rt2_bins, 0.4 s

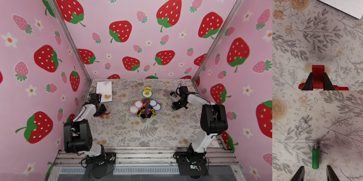R 376 -279 46, 23 11 -97, 44 -90 0, 37. L 320 347 69, 34 1 -94, 46 -88 15, 17. Camera -118 62 886, 63 0 -78, -1 -100 -1

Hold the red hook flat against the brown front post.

0 128 128 128 128 128 128 159 115 88 143 129 92 130 255
